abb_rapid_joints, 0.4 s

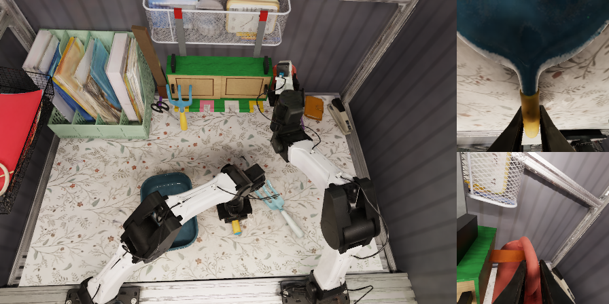R joints 14 112 81 31 31 -20, 584 -246 294, 96 -29 -2, -27 -90 33, 19. L joints -54 136 110 -68 12 -63, 223 -77 21, -23 -8 -97, 17 -98 4, 23. Camera 12 -1 908, 46 -7 -89, -4 -100 5
T_ROB_R: MoveAbsJ [14.0,112.0,81.1,30.6,31.1,-19.8], vmax, fine, tool0;
T_ROB_R: g_MoveTo 18.8;
T_ROB_L: MoveAbsJ [-54.2,135.8,109.8,-67.7,12.1,-62.8], vmax, fine, tool0;
T_ROB_L: g_MoveTo 23.2;

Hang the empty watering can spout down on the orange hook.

T_ROB_R: MoveAbsJ [13.9,112.5,81.3,31.3,30.8,-19.7], vmax, fine, tool0;
T_ROB_R: g_MoveTo 0.0;
T_ROB_L: g_MoveTo 0.0;
